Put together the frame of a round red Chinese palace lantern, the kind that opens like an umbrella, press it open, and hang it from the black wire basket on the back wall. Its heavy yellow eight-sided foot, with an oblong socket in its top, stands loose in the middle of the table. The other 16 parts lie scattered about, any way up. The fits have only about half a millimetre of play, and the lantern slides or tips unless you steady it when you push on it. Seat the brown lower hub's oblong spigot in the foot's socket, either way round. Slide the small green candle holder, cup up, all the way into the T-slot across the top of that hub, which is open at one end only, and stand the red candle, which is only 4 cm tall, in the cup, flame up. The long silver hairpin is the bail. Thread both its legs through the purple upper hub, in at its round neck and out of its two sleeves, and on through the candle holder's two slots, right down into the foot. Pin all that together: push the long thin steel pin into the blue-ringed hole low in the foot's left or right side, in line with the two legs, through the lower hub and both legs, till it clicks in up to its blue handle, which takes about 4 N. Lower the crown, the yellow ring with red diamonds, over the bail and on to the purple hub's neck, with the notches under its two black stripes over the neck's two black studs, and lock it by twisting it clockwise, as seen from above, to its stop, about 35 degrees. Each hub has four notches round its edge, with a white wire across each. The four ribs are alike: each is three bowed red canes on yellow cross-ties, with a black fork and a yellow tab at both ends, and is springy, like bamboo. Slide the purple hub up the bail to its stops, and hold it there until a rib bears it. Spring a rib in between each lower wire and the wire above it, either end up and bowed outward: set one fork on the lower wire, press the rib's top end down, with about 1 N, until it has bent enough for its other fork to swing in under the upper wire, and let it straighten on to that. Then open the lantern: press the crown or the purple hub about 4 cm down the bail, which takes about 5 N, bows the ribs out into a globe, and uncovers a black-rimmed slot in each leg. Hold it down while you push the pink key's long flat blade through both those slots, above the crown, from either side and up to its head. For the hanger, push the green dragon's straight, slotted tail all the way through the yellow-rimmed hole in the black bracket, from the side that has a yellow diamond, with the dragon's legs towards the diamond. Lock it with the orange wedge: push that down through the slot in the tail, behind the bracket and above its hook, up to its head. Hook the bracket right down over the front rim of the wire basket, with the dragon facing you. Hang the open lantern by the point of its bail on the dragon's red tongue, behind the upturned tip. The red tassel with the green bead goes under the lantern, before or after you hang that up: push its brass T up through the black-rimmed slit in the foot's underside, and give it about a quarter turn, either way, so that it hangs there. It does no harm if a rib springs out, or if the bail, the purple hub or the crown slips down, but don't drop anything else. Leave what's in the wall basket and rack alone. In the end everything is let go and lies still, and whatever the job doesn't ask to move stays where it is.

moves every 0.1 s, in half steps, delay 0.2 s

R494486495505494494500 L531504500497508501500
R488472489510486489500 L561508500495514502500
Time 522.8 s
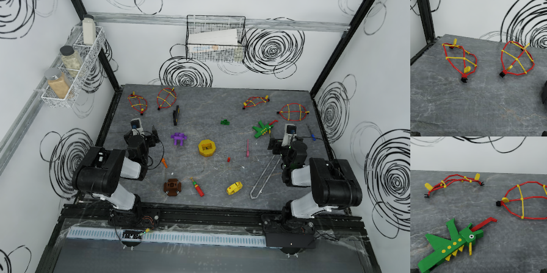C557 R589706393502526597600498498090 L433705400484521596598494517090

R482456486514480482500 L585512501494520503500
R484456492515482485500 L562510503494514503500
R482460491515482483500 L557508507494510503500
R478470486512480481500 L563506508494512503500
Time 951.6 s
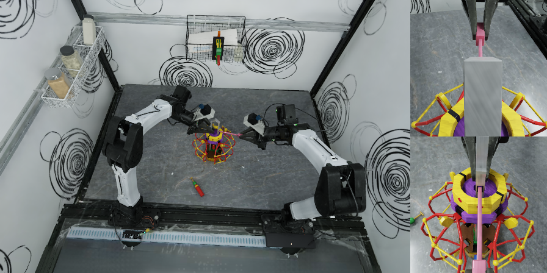C557 R538686377414547521523500597010 L512687383587543478476499403010

R499504502
R497504501
R496504503
R495502504
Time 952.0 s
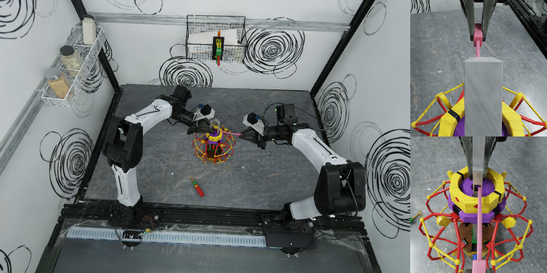C557 R538686377415548521524500597010 L512687383587543478476499403010

R493500505
R489500503
R487500500
R489500499
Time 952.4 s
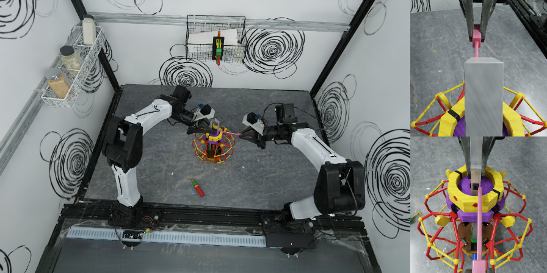C557 R538687378415549521524500597010 L512687383587544478477499403010

R489500499
R492500498
R492500498 L504500500
R492500498
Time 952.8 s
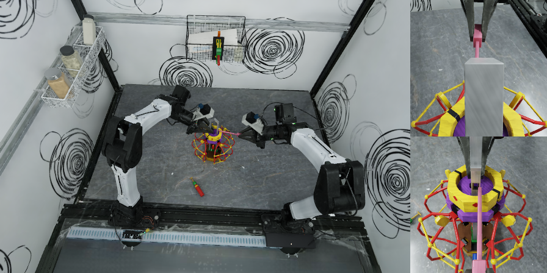C557 R537687378415549521525501597010 L512687383587544479477498403010

R492500498
R492500498
R492500498 L504500500
R495500497 L504500500
R495500497 L505500498
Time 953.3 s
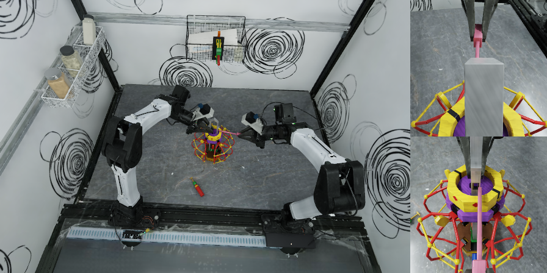C557 R537687378416549521525500597010 L511687384587544479478498403010

R495500497 L505500498
R495500497 L504500497
R495500497 L504500497
R501500494 L505500498
R506502489 L505500498
R508502488 L504500497
R511502488 L504500497
R516502486 L504500497
R516502486 L504500497
R515502485
R510502485
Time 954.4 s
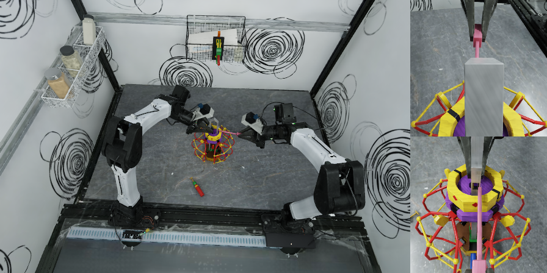C557 R537687378416549522524498597010 L511687383587544479477498403010

R507502486495498504491
R506502488494500503491
R506502488494500503491
R506502488495500504491
R506502489495500504491
R506502488495500504491
R506500489495500504491
R505498491
